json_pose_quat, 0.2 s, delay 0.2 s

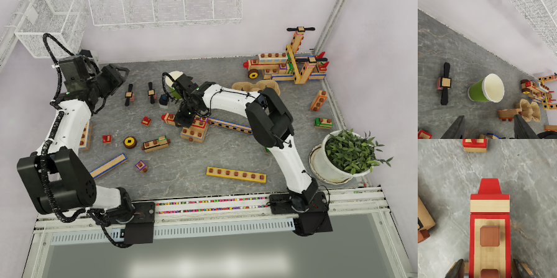R 350 112 55, 14 47 -87, 94 -34 -3, 45. L 419 283 257, 81 -38 -45, 4 -73 69, 45. Camera -163 7 844, 47 -1 -88, -6 -100 -2
{"right": {"position": [0.350, 0.112, 0.055], "rotation": [0.157, -0.794, -0.553, -0.196], "gripper": 0.045}, "left": {"position": [0.419, 0.283, 0.257], "rotation": [0.321, 0.831, 0.185, 0.415], "gripper": 0.045}}

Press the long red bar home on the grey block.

{"right": {"position": [0.352, 0.114, 0.057], "rotation": [0.158, -0.793, -0.552, -0.203], "gripper": 0.046}, "left": {"rotation": [0.320, 0.832, 0.185, 0.414], "gripper": 0.046}}
